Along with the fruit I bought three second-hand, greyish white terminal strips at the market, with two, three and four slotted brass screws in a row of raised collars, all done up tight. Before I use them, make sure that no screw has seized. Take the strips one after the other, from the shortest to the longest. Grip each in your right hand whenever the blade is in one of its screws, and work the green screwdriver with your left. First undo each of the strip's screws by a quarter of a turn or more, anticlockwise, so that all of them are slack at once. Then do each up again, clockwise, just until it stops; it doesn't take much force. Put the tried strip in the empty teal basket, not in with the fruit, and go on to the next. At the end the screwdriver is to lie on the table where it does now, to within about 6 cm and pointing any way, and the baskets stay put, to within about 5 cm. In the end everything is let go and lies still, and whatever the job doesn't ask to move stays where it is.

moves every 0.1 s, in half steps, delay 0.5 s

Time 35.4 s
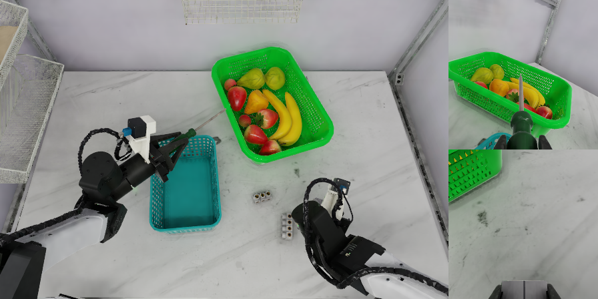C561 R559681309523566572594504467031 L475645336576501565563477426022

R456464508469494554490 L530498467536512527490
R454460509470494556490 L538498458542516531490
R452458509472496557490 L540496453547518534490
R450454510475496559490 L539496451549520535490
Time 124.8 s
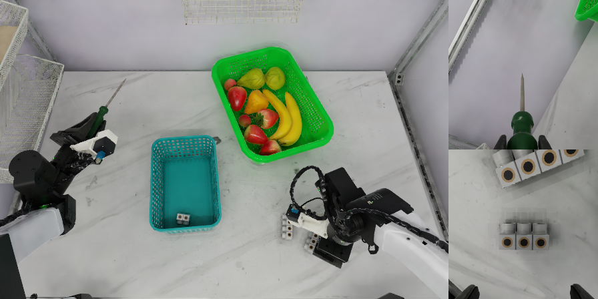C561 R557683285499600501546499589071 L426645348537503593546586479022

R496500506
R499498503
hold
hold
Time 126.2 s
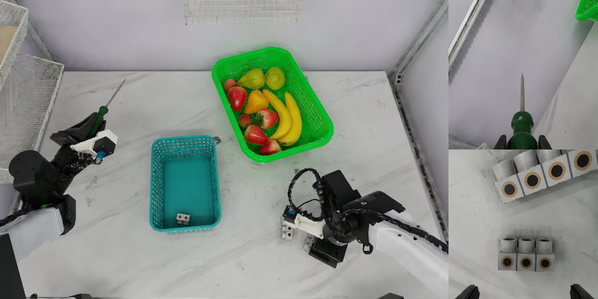C561 R555689285496600501547501588071 L426645348537503593546586479022

R492520501
R492520501
R492516501
R494510500
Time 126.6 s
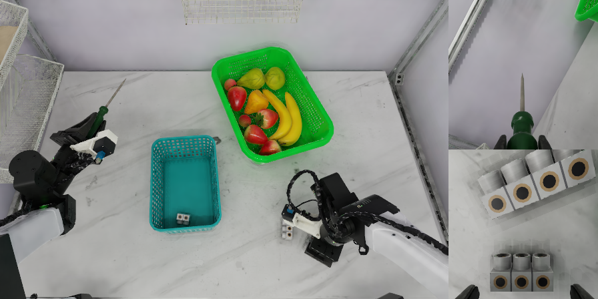C561 R555692287494600503549500587071 L426645348537503593546586479022

R494506500
R496504500
R495504498
R497504497
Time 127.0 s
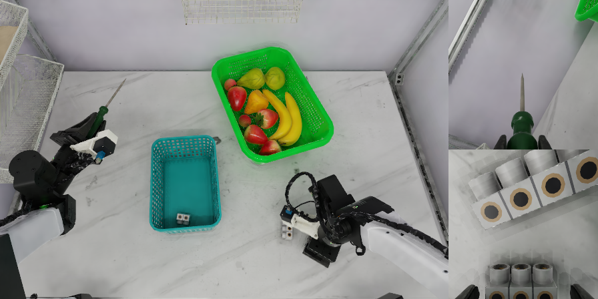C561 R554695287494600503550500587071 L426645348537503593546586479022

R497502497
hold
hold
hold
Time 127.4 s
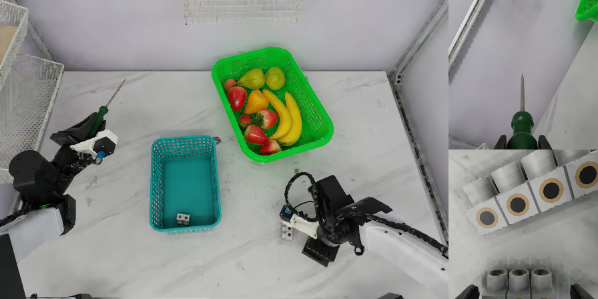C561 R554695287494600504550499587071 L426645348537503593546586479022

hold
R500500500500500500460
R500500500500500500460
R500500500500500500460
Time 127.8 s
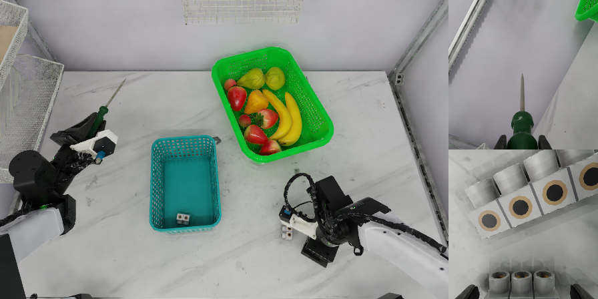C561 R554696287494600504550500586071 L426645348537503593546586479022

R500500500500500500460
R500500500500500500460
R500500500500498500460
R499470503501498502490
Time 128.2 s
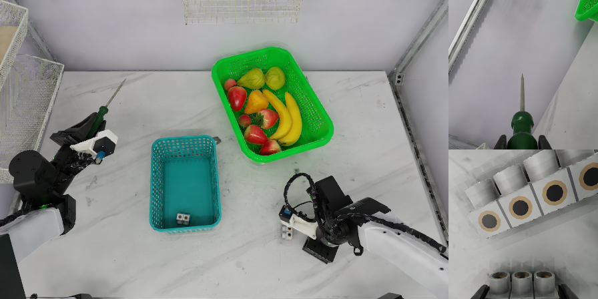C561 R554696287494600504551500586048 L426645348537503593546586479022

R498440505503496503490
R497412510504494505490
R497422514506494504490
R494426524507482508490
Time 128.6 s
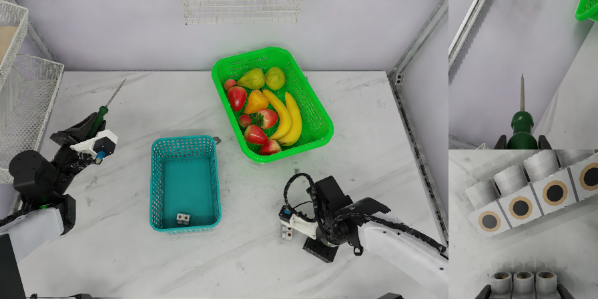C561 R554696287494600504551500586047 L426645348537503593546586479022

R493432528507472512490
R494440530509474512490
R490444536514470514490 L527500486500510500490
R489452532515468516490 L555500471499518498490
R488450537515468516490 L573502462499524498490
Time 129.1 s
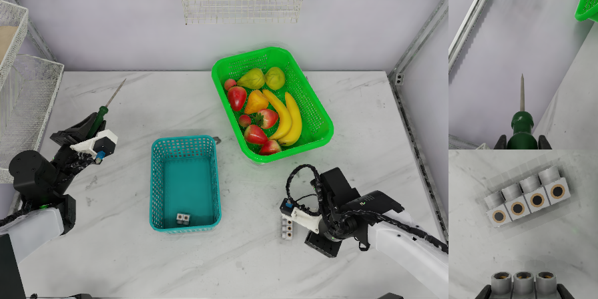C561 R552686289491599507549498587047 L426645348537503593546586479022

R485446546520466518490 L589506452497530497490
R483446547522464518490 L591510451496532495490
R485450544521464516490 L586514450494532496490
R483450545523464515490 L588514450493532494490
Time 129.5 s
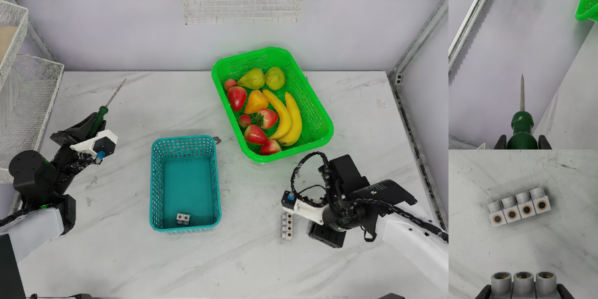C561 R551679293484598509538498592047 L427644348538503592545587479022

R482448549525466516490 L588514450493532494490
R482448549527468515490 L586512450492532495490
R483446551529468515490 L585512449492532497490
R482444554531466514490 L585512449492530497490
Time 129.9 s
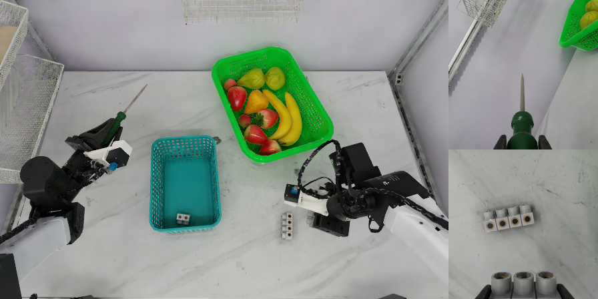C561 R550673299475596513525493597047 L440643341551501586542587474022

R482444554533468513490 L583520449490530495490
R483442556535468513490 L583526449486530497490
R483442556535468513490 L582524450488530496490
R483442558535470513490 L580520451489530498490
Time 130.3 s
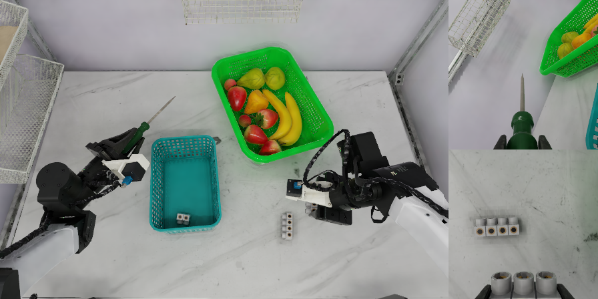C561 R548668304467593517512486598047 L453642335563500577539586468022

R483440558537470512490 L579520449489530498490
R483440556538470511490 L579520449489530498490
R484440553538470511490 L578520451489528498490
R484438555540470510490 L579520453489528500490
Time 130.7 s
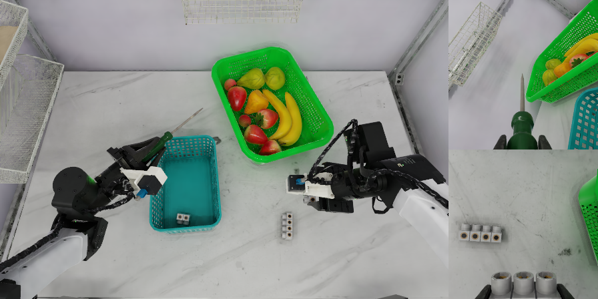C561 R546663310459589522499476597047 L467642328575500567534586462022

R484438555540472509490 L578520458489526500490
R486440554540474509490 L573516466489524500490
R489448545533480507490 L552510480493516498490
R491452540530482506490 L545504494496510500490
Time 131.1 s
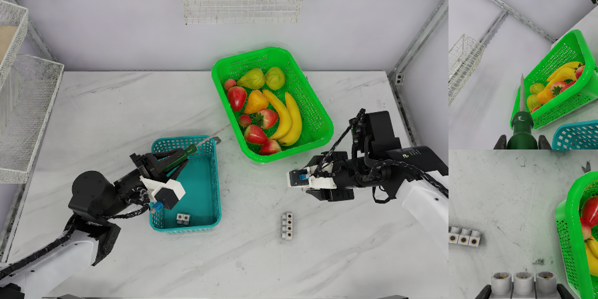C561 R544658315453584527489464592047 L480642320584500554529585455022

R493452537528484507490 L541504502496508500490
R493452537528486507490 L543502505496506500490
R494454536526488505490 L537504507496504500490
R496456534524488506490 L530506506
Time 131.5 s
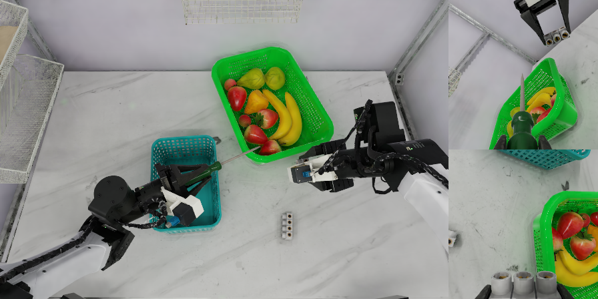C561 R543654320447579531480452586047 L492645313591502541521583449022

R497458531523490504490 L526508505496502500490
R496460529521492505490 L524506506
R496460529521492505490 L524506506496502500490
R496458529521492505490 L526504505
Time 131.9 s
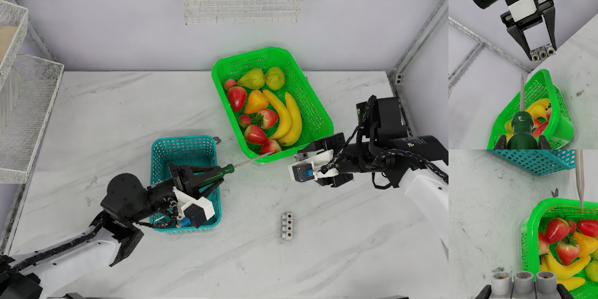C561 R542652323444576533475447581047 L497644312593502537519583448022

R498460529521492505490 L521504505497502499490
R499462526519494506490 L515506505
R500464523517496504490 L508506505
R500466522515498505490 L508504505
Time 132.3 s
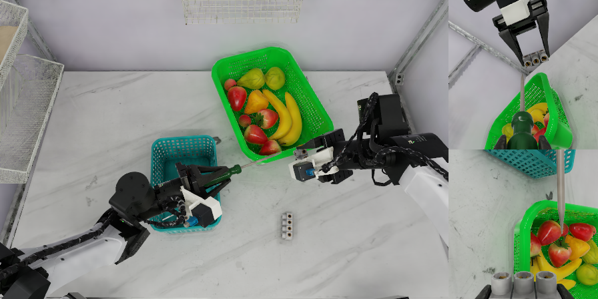C561 R541651324442575534473444578047 L501645312593503536518583447022

R500466522514498503490 L508504505
R501468521514498503490 L506504504
R501472519512498504490 L503502501
R500484511508498503490
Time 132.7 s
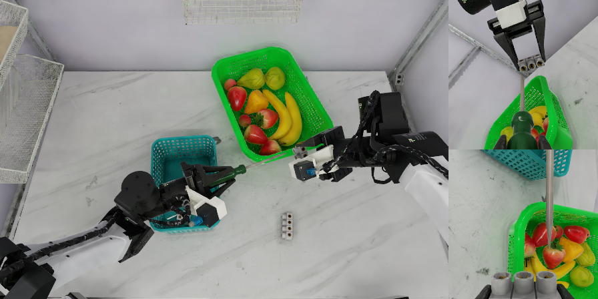C561 R541650325441573534471441576047 L502645312594502535518583447022

R500492504
hold
hold
hold
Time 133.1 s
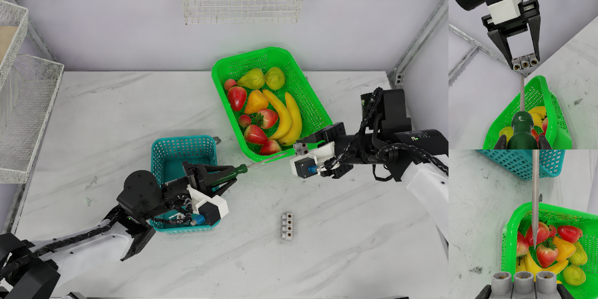C561 R541647327440571537471438573047 L503645313594503535518582446022

hold
hold
R499504503512502504490 L500500500458500484490
R497506508525502510490 L500500500415500468490
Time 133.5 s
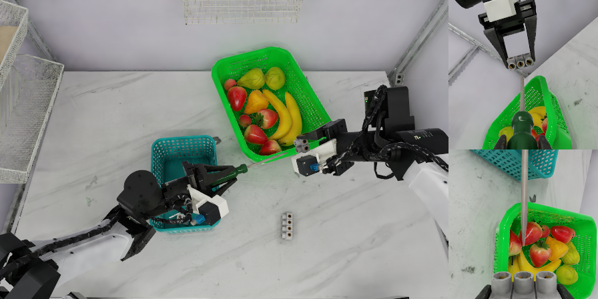C561 R541646328439570538471436571047 L503645313594502535518582446022

R495510508535502514490 L500500500382500453490
R495502508542502516490 L500502500364500446490
R494488513535502514490 L500502500397500460490
R495480515525502510490 L500502500435500475490
R496478512515502507490 L500502500467500487490
R498488505508502505490 L500502500483500494490
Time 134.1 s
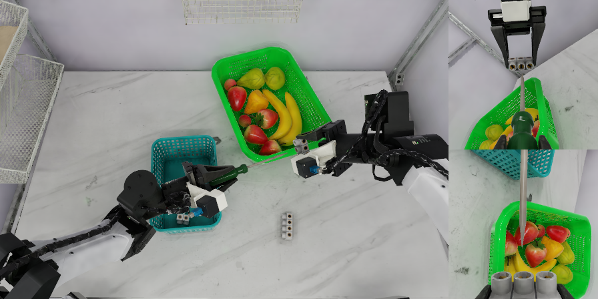C561 R541648328438566542472432568047 L503645313594502535525567430022

R499494498 L500502500493500498490
R500500496
R502502493
R500500496
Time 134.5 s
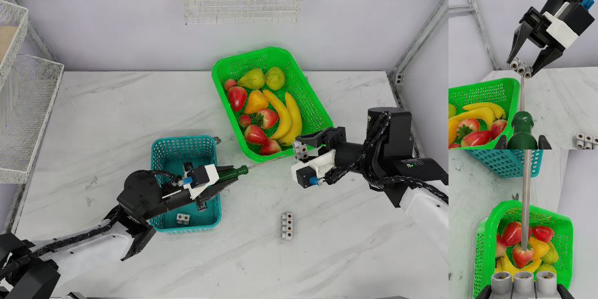C561 R540648330435556550476421557047 L503645313594501535534523409022

hold
hold
hold
hold
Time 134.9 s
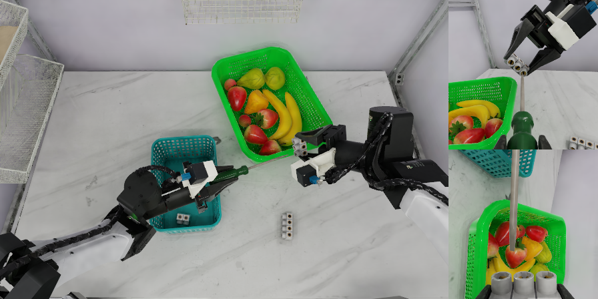C561 R540647330434554552477419554047 L503645313594501535534517408022

R495500498
R490496497
R486494497
R487494499
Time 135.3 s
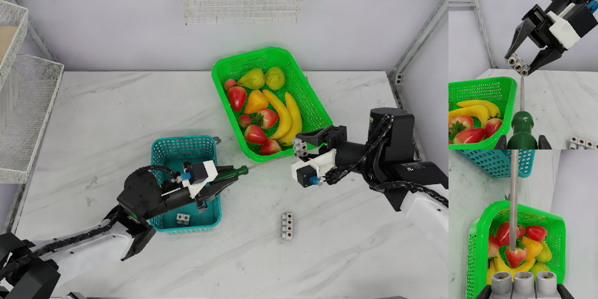C561 R540647330434553553478419555047 L503645313594501535534517408022

R484494497
R485492499
R491492504
R496494506
R500494506
R500494506
